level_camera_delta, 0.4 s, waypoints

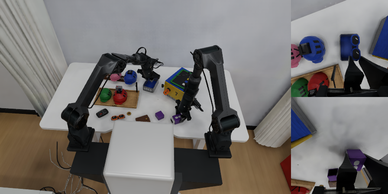R 200 961 699, -15 99 -7, 36 -1 -93, 42. L 29 887 947, 16 94 31, 91 -2 -41, 25. Camera 983, 0 74 67, 100 0 0

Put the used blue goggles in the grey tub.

R502503500501500498458 L497506507500499500493
